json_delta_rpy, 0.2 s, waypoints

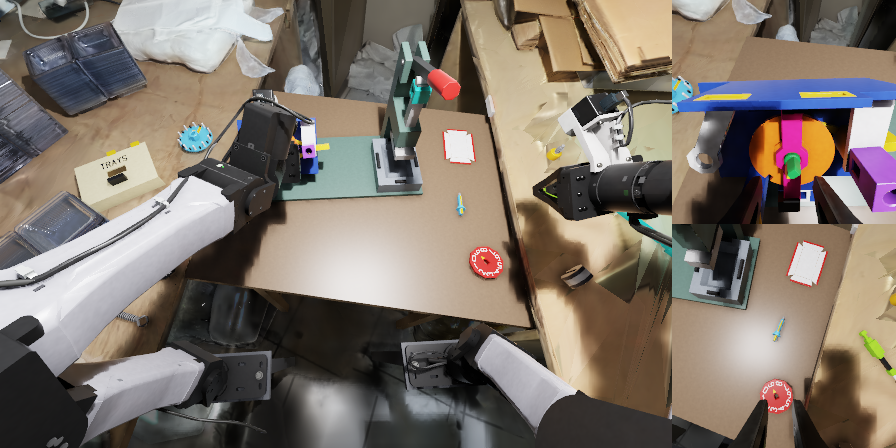R 242 -332 227, 51 9 -85, 18 -98 0, 19. L 390 101 146, 77 1 -64, 0 -100 -2, 38. Camera 32 10 599, 41 -4 -91, -6 -100 1

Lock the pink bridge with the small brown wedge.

{"right": {"position": {"x": 0.2, "y": 0.0, "z": 0.1}, "rotation": {"roll": 0.0, "pitch": -0.1, "yaw": 0.0}}, "left": {"position": {"x": -26.3, "y": 25.4, "z": 7.3}, "rotation": {"roll": 1.1, "pitch": 1.4, "yaw": 2.2}}}
